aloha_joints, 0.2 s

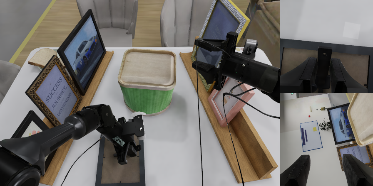R joints -3 92 -78 91 49 1, 455 -150 353, 69 71 -13, -20 1 -98, 48. L joints -27 111 -74 -29 48 77, 329 38 60, 3 -40 -92, -100 -6 0, 17. Camera 3 6 706, 67 1 -75, 0 -100 -1
[-0.476, 1.945, -1.295, -0.501, 0.832, 1.338, 0.20, -0.050, 1.598, -1.353, 1.582, 0.859, 0.009, 0.58]

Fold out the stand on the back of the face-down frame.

[-0.432, 1.863, -1.150, -0.744, 0.673, 1.388, 0.00, -0.050, 1.598, -1.353, 1.582, 0.859, 0.009, 0.58]
